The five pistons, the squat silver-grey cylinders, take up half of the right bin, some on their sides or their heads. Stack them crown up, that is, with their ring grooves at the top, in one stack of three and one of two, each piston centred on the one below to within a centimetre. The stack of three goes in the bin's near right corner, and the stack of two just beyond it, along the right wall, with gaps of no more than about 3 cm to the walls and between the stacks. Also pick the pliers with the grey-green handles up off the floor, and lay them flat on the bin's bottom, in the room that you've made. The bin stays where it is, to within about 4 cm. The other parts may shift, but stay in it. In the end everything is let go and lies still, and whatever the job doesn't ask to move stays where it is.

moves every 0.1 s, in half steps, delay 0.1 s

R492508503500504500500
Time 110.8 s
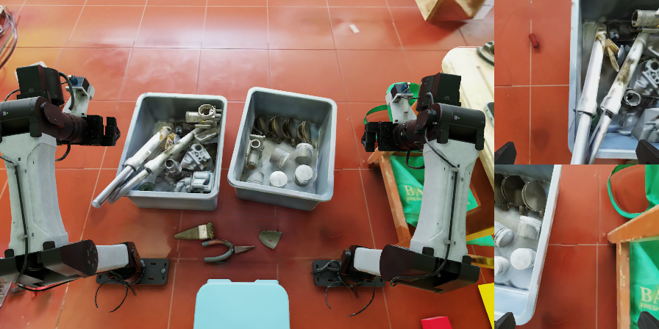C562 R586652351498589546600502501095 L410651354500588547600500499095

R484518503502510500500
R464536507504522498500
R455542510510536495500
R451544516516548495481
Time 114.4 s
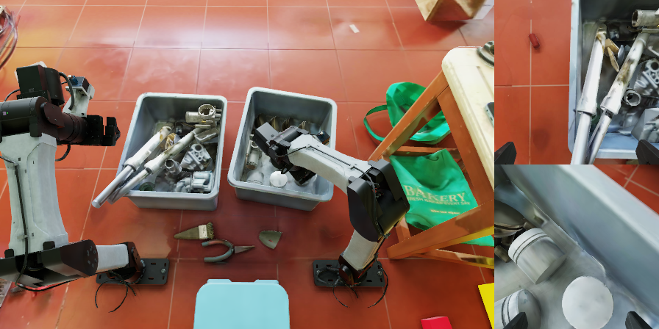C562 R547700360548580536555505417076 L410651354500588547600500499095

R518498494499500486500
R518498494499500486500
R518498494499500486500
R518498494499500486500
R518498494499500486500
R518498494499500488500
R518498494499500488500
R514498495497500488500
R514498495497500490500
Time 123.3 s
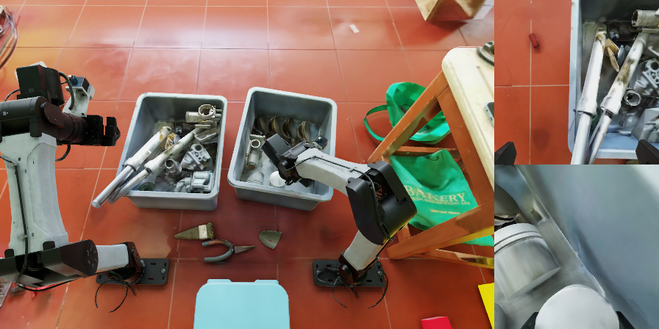C562 R552710361546577544571497430056 L410651354500588547600500499095

R491496511503498506490
R493496509
R495496507
R497496506
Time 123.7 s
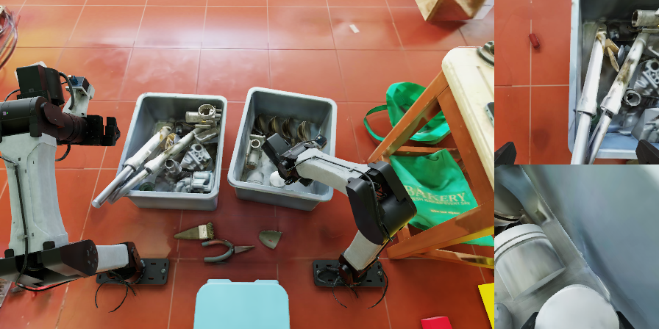C562 R552710362545577545572498430056 L410651354500588547600500499095

R497496506
R497496506
R497496506
R496496504
R496496504
R496496504
R496496504
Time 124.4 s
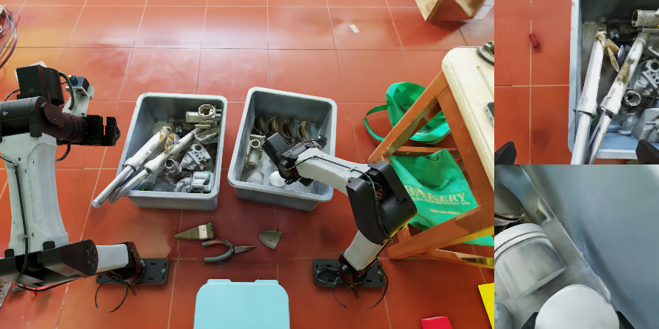C562 R552711362544578545572499431056 L410651354500588547600500499095

R496494504
R496494504
R496494504
R497498506
R497502508
R497508508
R497514508
R496516504
R498518502
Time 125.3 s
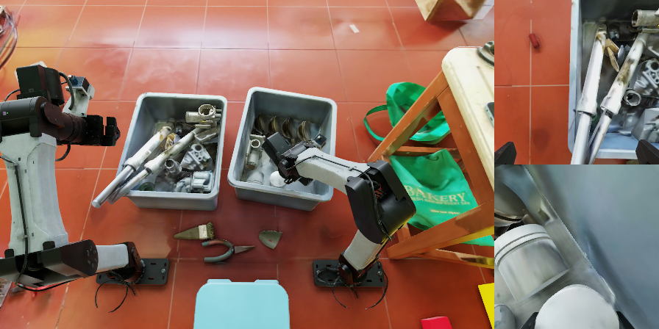C562 R551712363544578545572500431056 L410651354500588547600500499095

R500522500
R502524498
R503522494
R505516493
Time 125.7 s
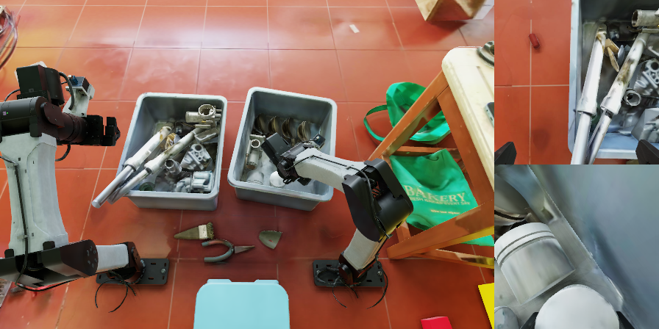C562 R551713364543577546572501431056 L410651354500588547600500499095

R505512493
R505510493
R505510493
R505510493
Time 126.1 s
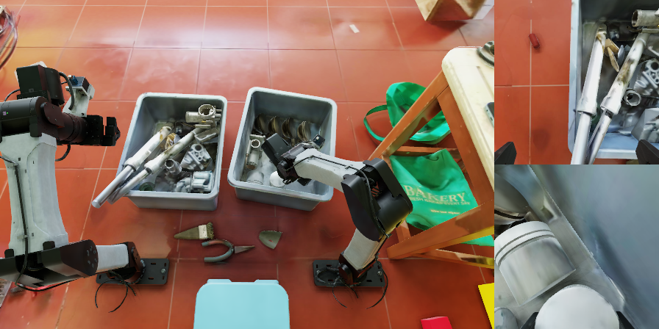C562 R551713364543577546572501431056 L410651354500588547600500499095

R505510493
R505510493
R505510493
R503510494
R503508494
R503508494
R503508494
R503508494
R503508494
R503508494
R502506496
R500504498
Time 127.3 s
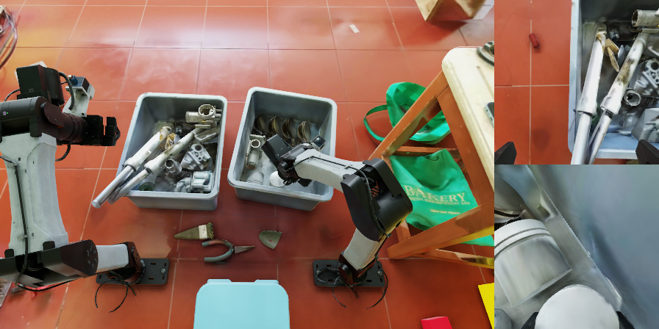C562 R551714364544578545572500431056 L410651354500588547600500499095

hold
hold
R500502500500500500515
R500502500500500500515
R500502500500500500514
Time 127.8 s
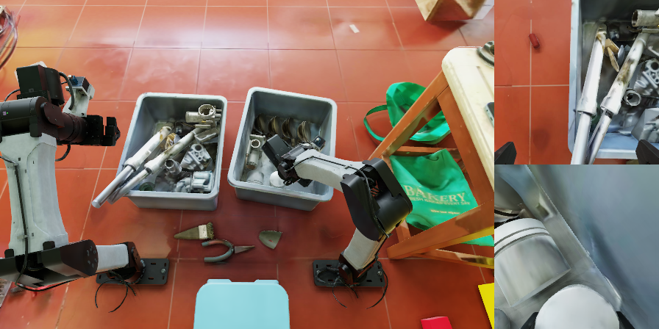C562 R551714364544578546572500431062 L410651354500588547600500499095

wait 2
R502502498
R502492498 L512504503
R502482498 L526508504500502500500
R502462498 L551518508500506500482
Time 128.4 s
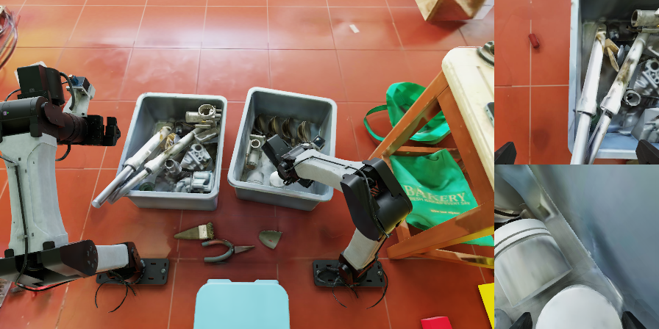C562 R551714364544578546572500431069 L412651354501588547600501497095

R500440500 L567526510500506500482
R496432502 L559520509502502500490
R496420502501500508500 L559514509504500500500
R498416496497500510500 L561512511506498499500
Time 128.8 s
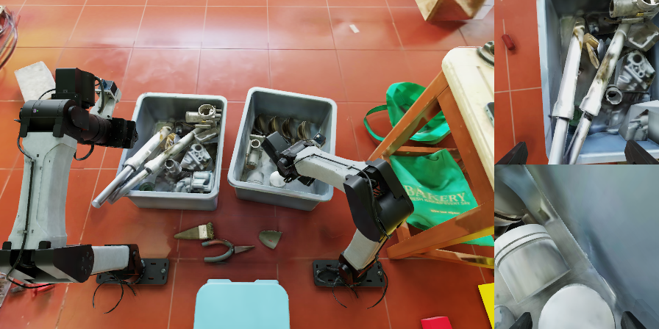C562 R551709364544578544572499431069 L423657356505590544599500490077

R499414492493500513500 L569516512504500502500
R499430490493500513500 L551512510
R498444482487500515500 L549514514504496500500
R498452474484498520500 L554522517502496500500
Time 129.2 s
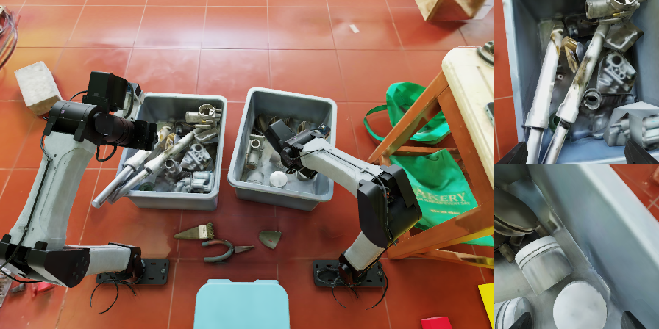C562 R551700364541581542571500430069 L434659357507589545599500486077

R496448472482498526500 L570530520500500502500
R496450476486498523500 L554526517
R492450473486498525500 L552524517502498500500
R489452469486498527500 L556524517502500500500
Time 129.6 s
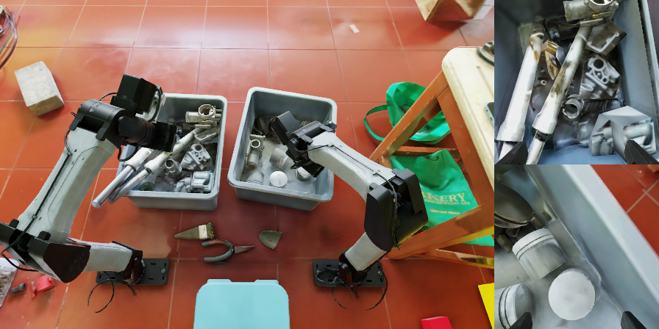C562 R551696361533588534571501429069 L446663359508589544598500481077

R489452463485498529500 L570528518502502502500
R489454471488498525500 L558524517
R489454469488498527500 L554524517500500502500
R487454465489498529500 L558522519500500502500
